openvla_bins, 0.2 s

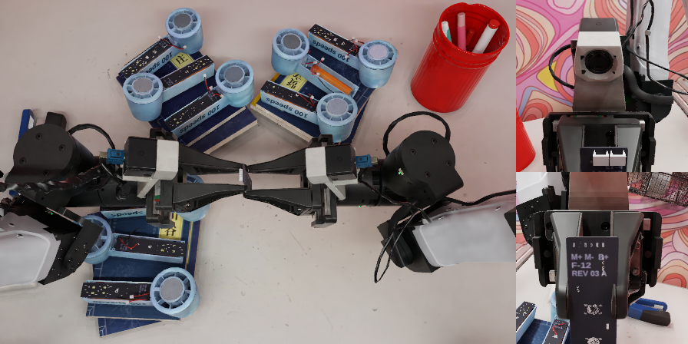R -5 12 572, -99 0 -11, -2 -98 21, 24. L -25 7 538, 100 -2 -7, 1 98 -22, 19. Camera 711, 1 -44 -90

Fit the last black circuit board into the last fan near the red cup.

128 128 128 128 128 128 0 128 128 128 128 128 127 0
